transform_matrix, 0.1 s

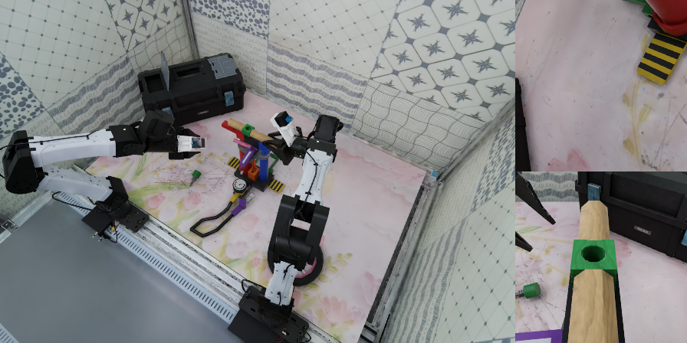R 373 -55 249, 1 95 -32, 100 -1 0, 24. L 289 179 161, 73 -27 -63, -68 -43 -59, 49. Camera -131 -339 964, 46 30 -84, 54 -84 0
right matrix: 0.006 1.000 0.013 0.373 0.323 -0.015 0.946 -0.055 0.946 -0.001 -0.323 0.249; gripper: 0.024
left matrix: 0.112 -0.678 0.727 0.289 -0.858 -0.435 -0.274 0.179 0.502 -0.593 -0.630 0.161; gripper: 0.049

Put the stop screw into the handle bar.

right matrix: 0.021 1.000 0.009 0.373 0.321 -0.015 0.947 -0.056 0.947 -0.017 -0.321 0.247; gripper: 0.000
left matrix: 0.402 -0.631 0.663 0.285 -0.782 -0.614 -0.110 0.196 0.476 -0.474 -0.740 0.151; gripper: 0.050
